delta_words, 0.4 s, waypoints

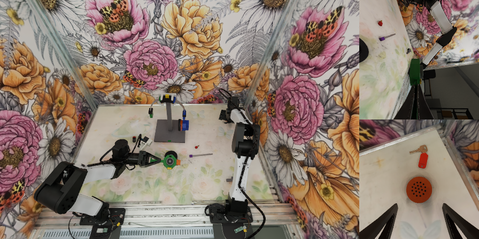R 338 834 706, 20 84 50, 93 0 -36, 85. L -109 732 350, 99 11 -3, 10 -96 -25, 7. Camera 887, 0 77 64, 100 0 0

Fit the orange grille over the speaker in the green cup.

R right 7 up 15 away 11 tipaway 3 cw 1 tipright 1 open 1 L tipnear 1 close 7
